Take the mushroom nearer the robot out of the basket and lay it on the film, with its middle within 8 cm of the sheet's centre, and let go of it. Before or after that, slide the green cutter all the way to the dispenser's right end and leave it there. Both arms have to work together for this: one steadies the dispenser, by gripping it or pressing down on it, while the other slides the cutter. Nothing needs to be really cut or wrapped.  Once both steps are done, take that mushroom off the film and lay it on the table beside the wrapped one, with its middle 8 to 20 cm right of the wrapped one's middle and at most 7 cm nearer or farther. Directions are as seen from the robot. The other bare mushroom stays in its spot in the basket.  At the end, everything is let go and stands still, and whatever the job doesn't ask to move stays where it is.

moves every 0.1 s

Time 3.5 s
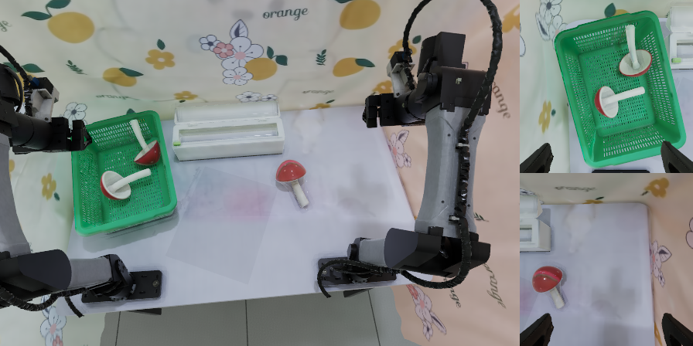C563 R572642357496588548600501505093 L394645346497591542600500506093

L501509500499507501500
L502517501499515503500
L504525502499522504500
L505523504501525504500
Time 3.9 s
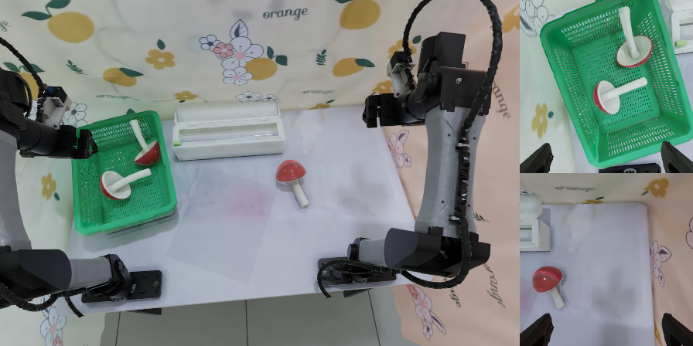C563 R572642357496588548600501505093 L394653345501593536600502493093

L505519505504527505500
L505518506505528505500
L505518506505529504495
L505519507504529504495
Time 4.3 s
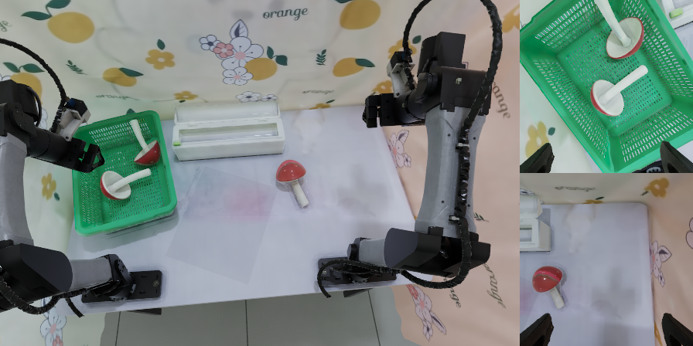C563 R572642357496588548600501505093 L395661345506594533594505467091

L506519507504529504495
L506522507503529504500
L506524507502529503500
L506525507502529503500
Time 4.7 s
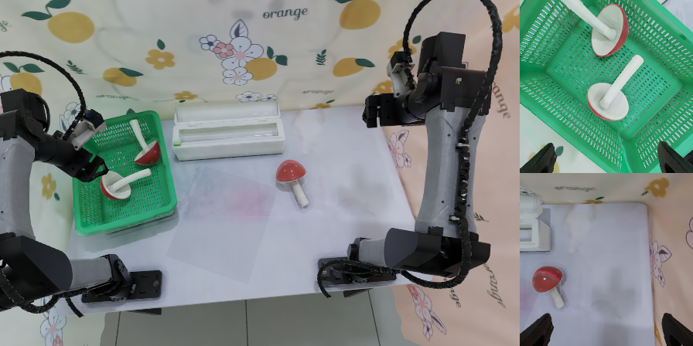C563 R572642357496588548600501505093 L396667346510595531584509446088

L506526507502529503500
L506526506502529503500
L505517506502521501500
L505515506502520501495
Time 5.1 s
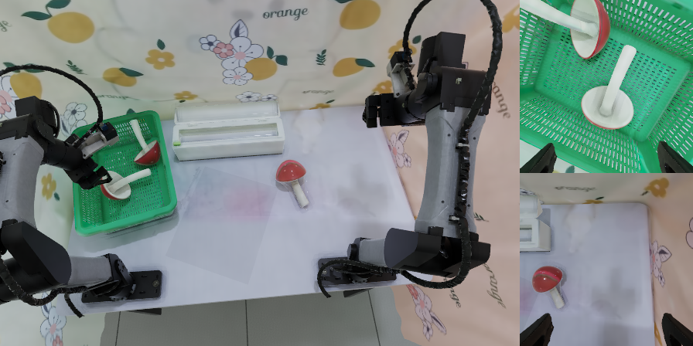C563 R572642357496588548600501505093 L397676346514596526567510426088

L506514506502518501495
L507517504501518500500
L506513503500513499500
L506511503500512499500
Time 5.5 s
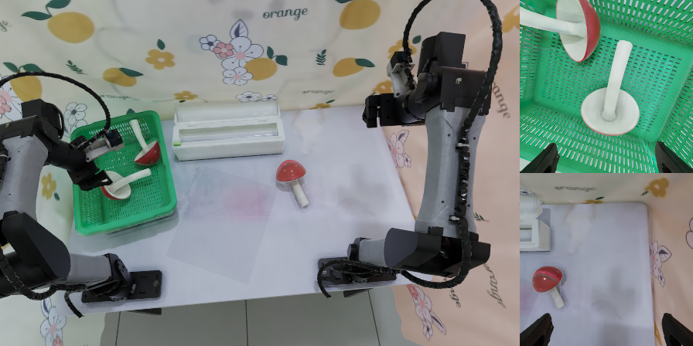C563 R572642357496588548600501505093 L397680347515596524554512417083

L506509502501511499500
L507511501500511499500
L508512501499511499500
L507512501499511499500
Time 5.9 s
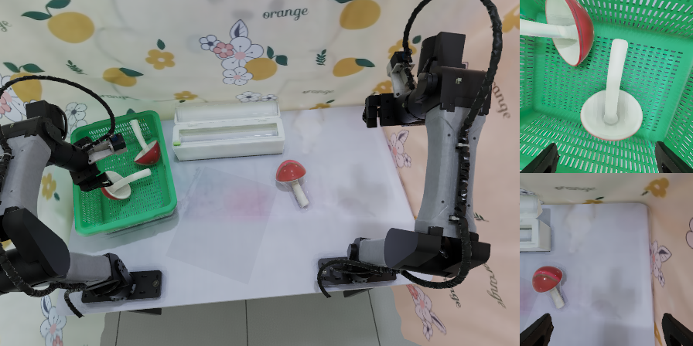C563 R572642357496588548600501505093 L397683348515596522546513412083

L507511501499511499500
L506508500500508498500
L505505500500505498500
L505503499500503498500
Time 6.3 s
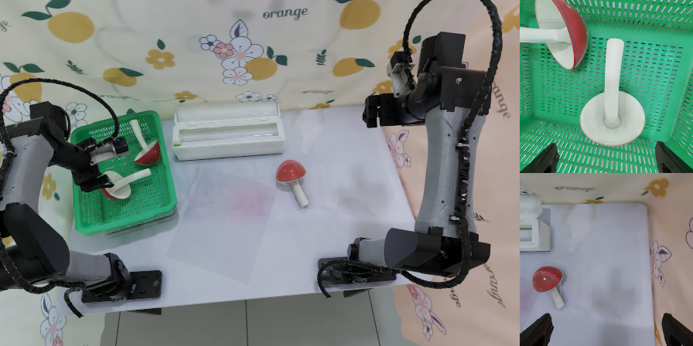C563 R572642357496588548600501505093 L398685348516596521541513410083

L505503499499502497500
L505503499499502497500
L505503499499502497500
L505502499499501497500
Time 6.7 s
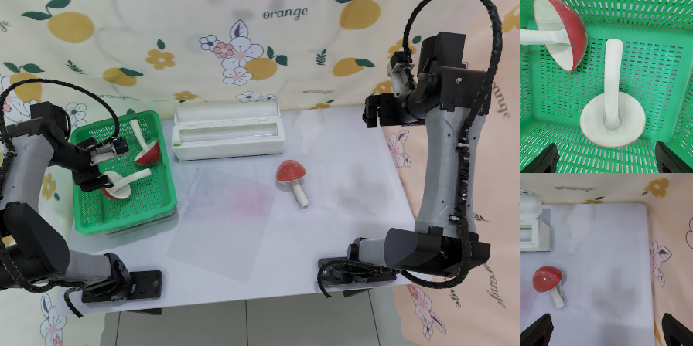C563 R572642357496588548600501505093 L398685348517596521540513409083

L505501499
L503501499
L502501499
L501501499
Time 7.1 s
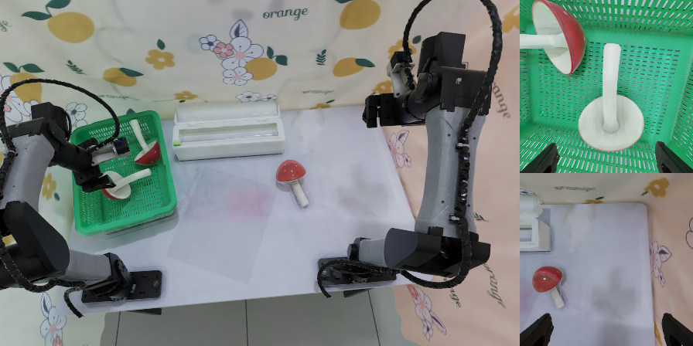C563 R572642357496588548600501505093 L399685348519596521539512409083

hold
hold
hold
L505510501500500500486
L509521504500501500486
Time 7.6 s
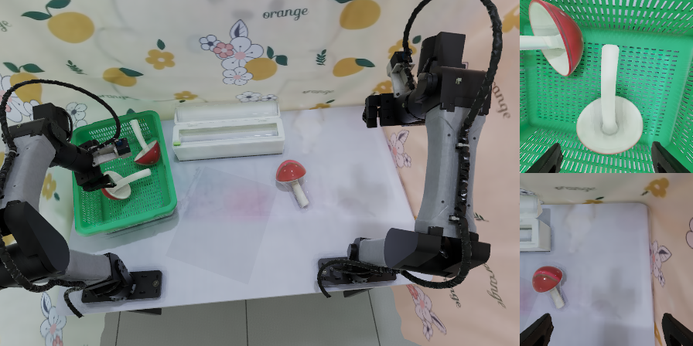C563 R572642357496588548600501505093 L400687347519596519539511408074

L513531507500501500477
L511531513502500501484
L507524515504499501491
L503519516505498502500
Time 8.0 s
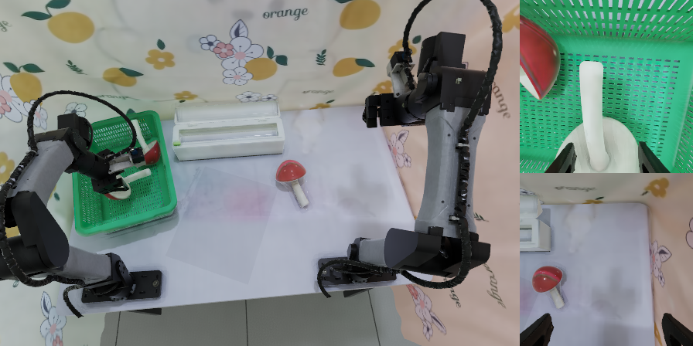C563 R572642357496588548600501505093 L405697348521596516536508407055

L501515516505497502500
L500514514504498502500
L499511512503498502500
L498509510503498502500
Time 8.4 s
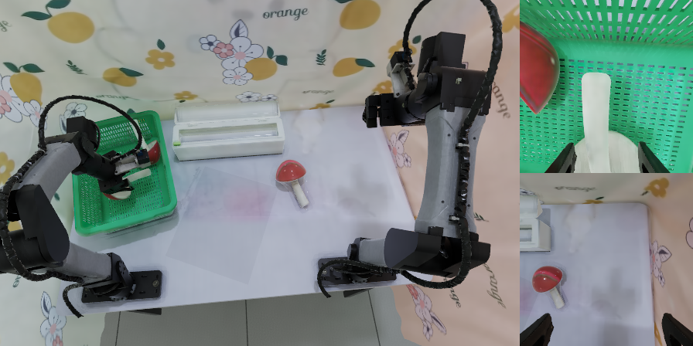C563 R572642357496588548600501505093 L406702350521596517536509407054

L498508509503498502500
L498508508502498502500
L498508508502498502500
L498508507502498502500
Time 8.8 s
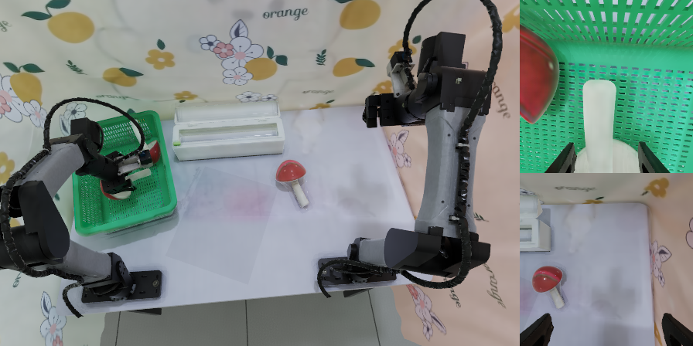C563 R572642357496588548600501505093 L407705351521596518536510407054

L498508507502498502500
L497506506502498502500
L496503506502498502500
L496501505502498502500
